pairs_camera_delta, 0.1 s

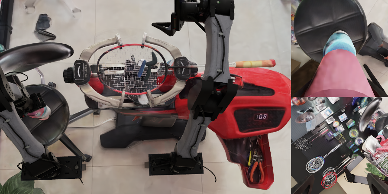R 31 -277 823, -93 -16 32, 8 78 62, 91. L -508 50 1160, -14 20 97, 86 -46 22, 78. Camera 1932, 11 -26 -96

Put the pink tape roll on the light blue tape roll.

R: position x=+0 y=+0 z=+0 grip=+1 | L: position x=-9 y=-17 z=-1 rotation rx=+3.0 ry=-1.0 rz=+0.6 grip=-15
